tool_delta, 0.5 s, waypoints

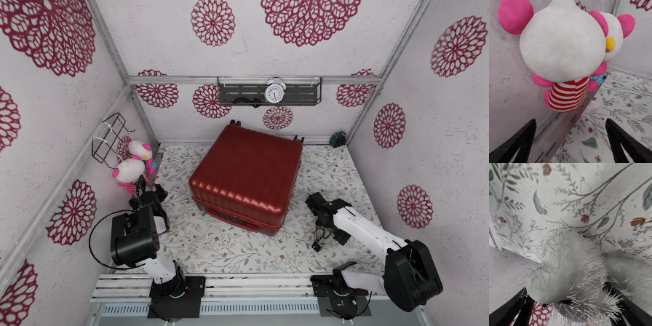R 379 817 316, 51 85 14, -59 23 78, 84. L -444 784 478, -62 24 75, 77 2 63, 92. Camera 894, 0 77 63, 100 0 0

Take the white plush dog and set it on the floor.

R500502464499500500501 L496497516496505501501
